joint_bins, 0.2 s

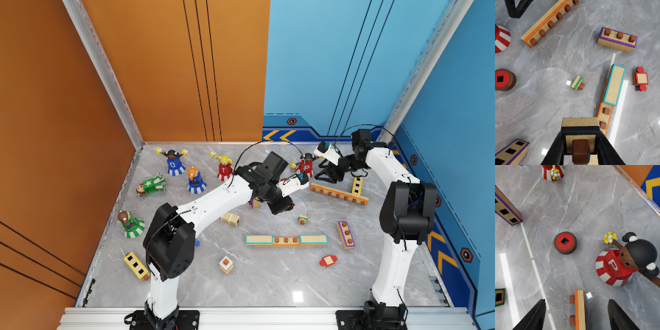R joints -3 123 104 -52 -41 -60, 486 -216 121, 27 65 -71, 90 -43 -4, 62. L joints -44 110 96 -44 18 21, 317 -71 161, 14 -57 -81, -94 -32 6, 31. Camera -122 63 883, 64 0 -77, 0 -100 0

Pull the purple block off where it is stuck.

127 128 129 127 129 128 170 119 145 150 100 114 137 0
